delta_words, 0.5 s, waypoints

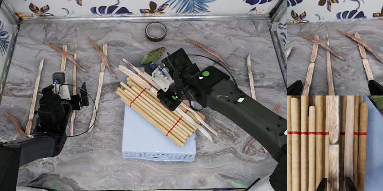R 62 699 313, -32 91 26, 65 1 76, 26. L -263 746 374, 0 36 93, 100 4 -2, 94. Camera 838, -1 91 41, 100 1 0

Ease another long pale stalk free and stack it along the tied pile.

R right 55 up 34 away 6 tipaway 1 cw 5 open 1 L right 0
